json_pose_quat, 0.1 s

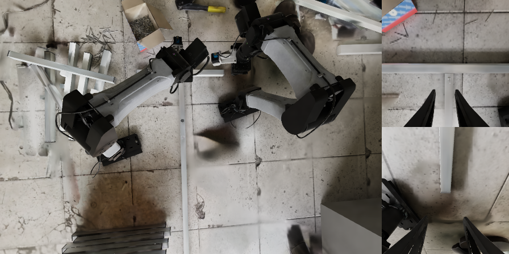R 165 -301 92, 0 -1 -100, 95 -31 0, 65. L 207 -65 93, 29 -9 -95, -31 -95 0, 36. Camera -2 5 708, -3 -7 -100, -33 -94 8
{"right": {"position": [0.165, -0.301, 0.092], "rotation": [0.002, 0.810, 0.587, -0.002], "gripper": 0.065}, "left": {"position": [0.207, -0.065, 0.093], "rotation": [0.022, 0.975, -0.157, 0.153], "gripper": 0.036}}

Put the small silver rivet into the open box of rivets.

{"right": {"position": [0.163, -0.301, 0.092], "rotation": [0.000, 0.811, 0.586, -0.004]}, "left": {"position": [0.207, -0.073, 0.087], "rotation": [0.018, 0.974, -0.156, 0.163], "gripper": 0.035}}
